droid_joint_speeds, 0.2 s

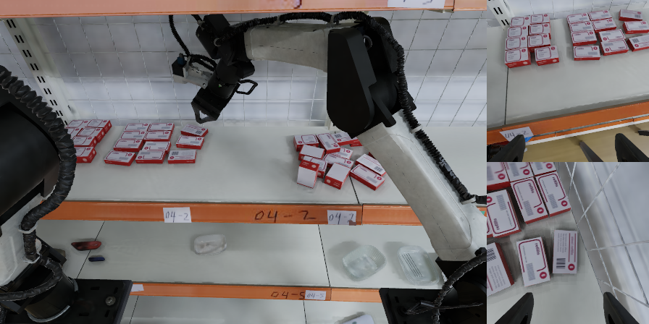R joints 42 144 134 -47 -8 -28, 439 125 87, 30 47 -83, 93 -34 14, 63. L joints 73 56 38 -64 49 79, 165 415 137, 74 -13 -65, -17 -99 1, 80. Camera -178 -6 473, 74 5 -67, 4 -100 -3

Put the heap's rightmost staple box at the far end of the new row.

[0.00, -0.01, -0.02, 0.01, 0.00, 0.00, 0.33, 0.00, 0.00, 0.00, 0.00, 0.00, 0.00, 0.14]
